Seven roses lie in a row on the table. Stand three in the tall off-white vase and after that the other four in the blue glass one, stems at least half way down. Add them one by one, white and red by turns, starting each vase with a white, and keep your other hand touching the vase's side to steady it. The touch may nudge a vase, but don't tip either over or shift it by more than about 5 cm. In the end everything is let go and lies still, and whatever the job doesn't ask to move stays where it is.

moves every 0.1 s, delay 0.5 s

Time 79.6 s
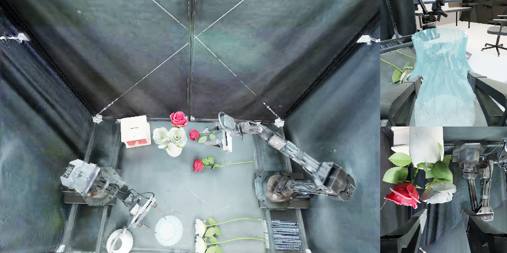C564 R517696334409541502498500400043 L473751246581503442442501419061

R495507491498498498500
R489515480495495495500
R483524468491492491500
R479533457489490487500
R478538447488489484500
R480541438489487482500
R484546430490487479500
R489551423491487476500
R496553419493487474500
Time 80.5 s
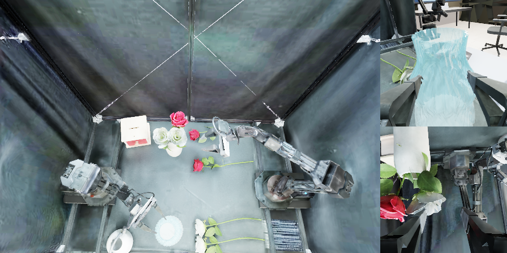C564 R512704324414550491504490401043 L473751246581503442442501419061

R504554417496487472500
R512554418500488472500
R520553420504489472500
R527552424508490473500
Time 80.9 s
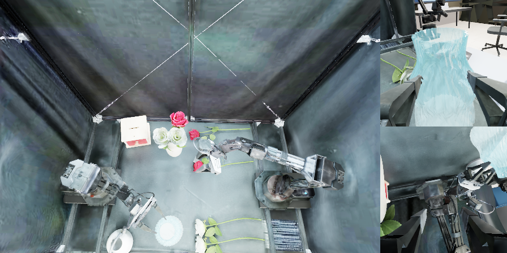C564 R507718304429565473513474404043 L473751246581503442442501419061

R532548431511491476500
R536546437514491478500
R537542445516492481500
R538538452517493485500
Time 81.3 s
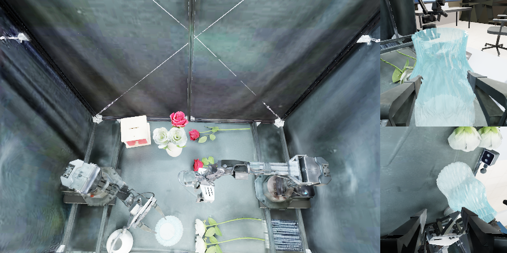C564 R511742271466585461513463408043 L473751246581503442442501419061

R537533460517494488500
R533527468516494492500
R528522475515495495500
R522517481513496497500
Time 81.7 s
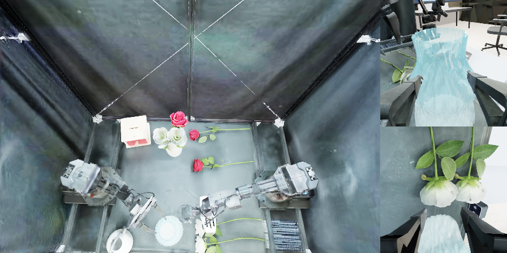C564 R523758250494595471511471405043 L473751246581503442442501419061

R515512487510497499500
R508506492506497500500
R501501496503498501500
R497498499
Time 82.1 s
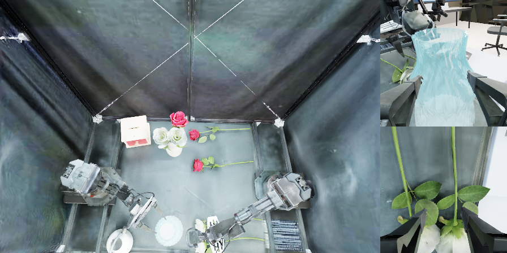C564 R537770236511599490513489402043 L473751246581503442442501419061

R496497500
R496498500
R496497499
R497497499
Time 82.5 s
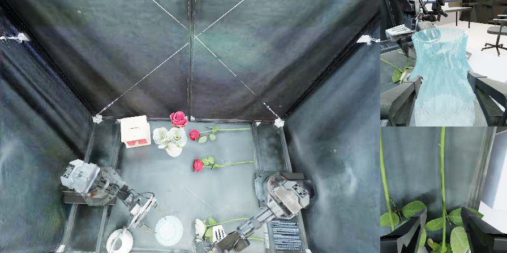C564 R544775231515599501516499401043 L473751246581503442442501419061

R497497499
R498498499
hold
hold
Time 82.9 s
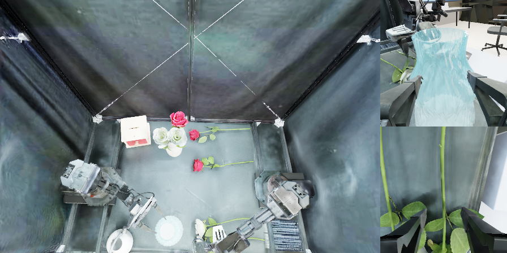C564 R544775231515599502517499401043 L473751246581503442442501419061

hold
hold
R501506500
R501511500
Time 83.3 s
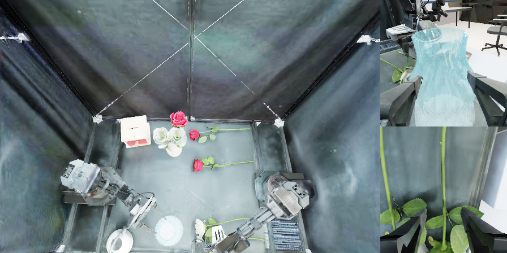C564 R543774231514599502517500401043 L473751246581503442442501419061

R503517501
R505521503
R506520504
R505514503501500498484
R504508503501500499484
R504506503501500499491
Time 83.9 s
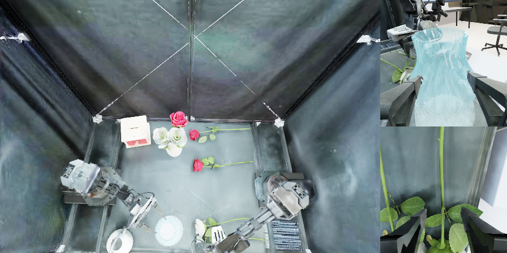C564 R542775230512599501517499401043 L473751246581503442442501419061

R504505503
R504504503
R504505504
R502504503500500499472
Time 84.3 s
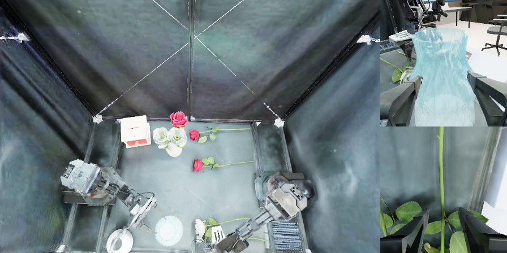C564 R543780230512599502517500401033 L473751246581503442442501419061

R501502502500500499472
R501501501500501499485
hold
hold
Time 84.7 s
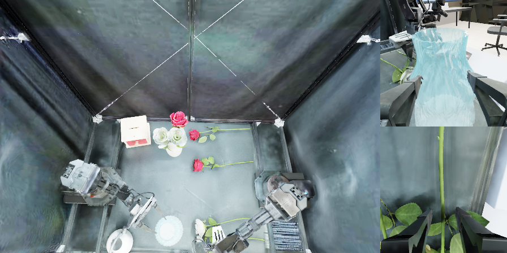C564 R543780231512599502517500401028 L473751246581503442442501419061

hold
R500487501
R500473500
R496454501500501502498
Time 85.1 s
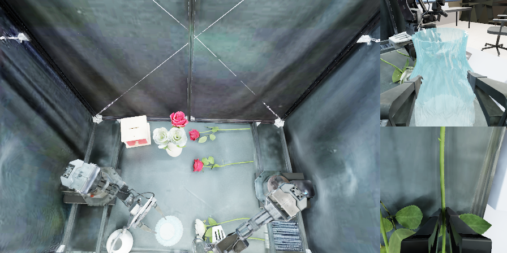C564 R544781231513599502517500401002 L473751246581503442442501419061

R490437501498502506498
R482434509499505511499
R477437516500507516499
R470445523501509519499
R468450525500510521499
R470455525501510522499
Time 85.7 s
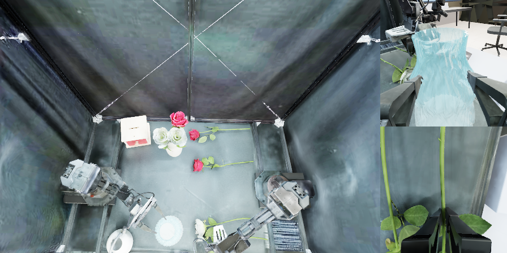C564 R545773232515599504516502401002 L473751246581503442442501419061

R470457524501511522499
R473459525502511521499
R473461526502510521499
R473460527502510521499
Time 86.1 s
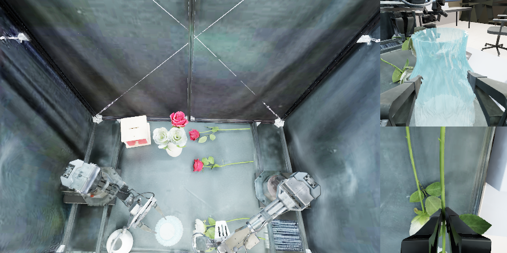C564 R537753239497600506506506400002 L473751246581503442442501419061

R473460528502511521499
R482472519501507514499
R490484511501503507499
R494492505500501504499
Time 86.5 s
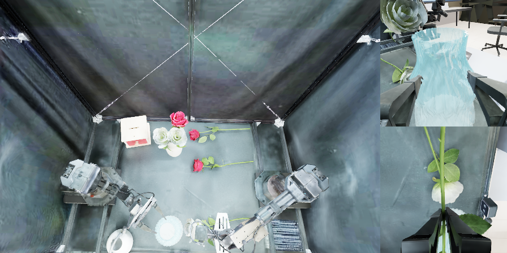C564 R530742245477597509493508401002 L473751246581503442442501419061

R496493503500501503499
R496494503
R497494503
R497495502
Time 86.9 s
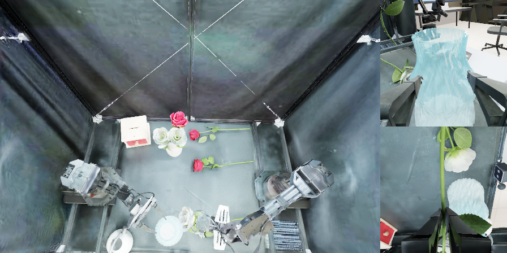C564 R523732253460591514482508402002 L473751246581503442442501419061

R498496502
R499497500
R498498500
R499498499
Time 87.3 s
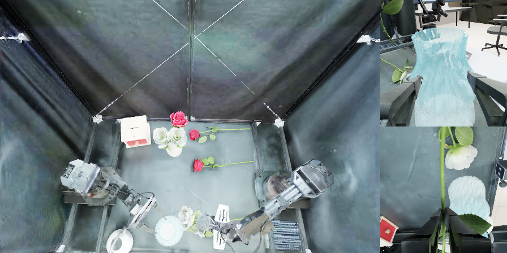C564 R523731253459590515481508402002 L473751246581503442442501419061

R499498499
hold
hold
hold
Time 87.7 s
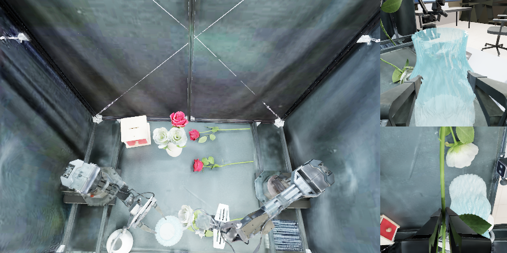C564 R522731254458590515481507402002 L473751246581503442442501419061

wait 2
R487484497501498506499
R474469495503496511499
R465459492503494515499
R462458490504493516499
R461458490505493516499
R461459489505493516499
R462459488505493516499
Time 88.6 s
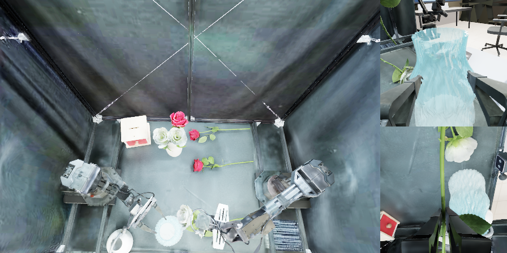C564 R520726253454587515481506402002 L473751246581503442442501419061

R462459487505493516499
R462458488505493517499
R462457489505493517499
R461458489505494516499
